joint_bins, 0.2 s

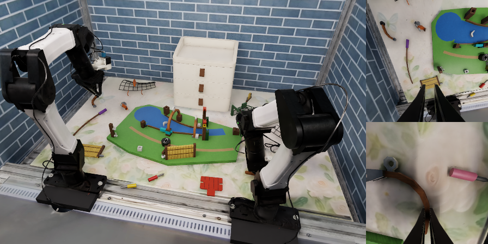R joints 19 74 28 -43 15 102, 167 -297 15, 8 -25 -96, -99 -12 -5, 8. L joints 7 79 76 -74 6 22, 271 325 209, 24 -7 -97, -27 -96 0, 18. Camera -467 -153 704, 77 15 -62, 20 -98 0

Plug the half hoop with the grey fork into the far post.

128 118 136 105 127 124 0 128 128 128 128 128 128 49
